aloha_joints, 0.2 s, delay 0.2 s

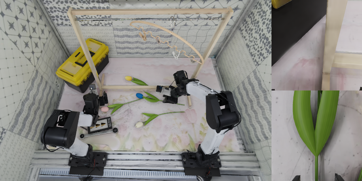R joints 16 107 68 -36 -26 -63, 353 -137 43, 10 48 -87, 98 -18 1, 39. L joints -5 90 20 45 -12 -4, 377 296 65, 89 10 -45, 11 -99 -2, 92. Camera -99 32 921, 51 2 -86, 1 -100 -1
[-0.090, 1.578, 0.349, 0.780, -0.218, -0.065, 1.00, 0.279, 1.873, 1.190, -0.627, -0.450, -1.097, 0.42]

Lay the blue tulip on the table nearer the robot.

[-0.090, 1.578, 0.349, 0.780, -0.218, -0.065, 1.00, 0.300, 1.935, 1.147, -0.520, -0.448, -1.061, 0.41]
